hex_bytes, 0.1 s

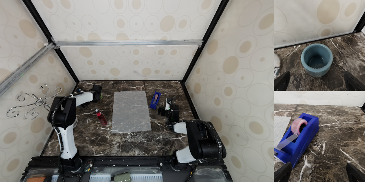R 237 724 441, -2 48 88, 100 -1 3, 95. L -454 707 499, -86 43 26, 29 1 96, 95. Camera 797, 1 77 64, 100 -1 0

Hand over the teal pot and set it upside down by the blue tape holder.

8008008008008008000007FB7FE817800800800000
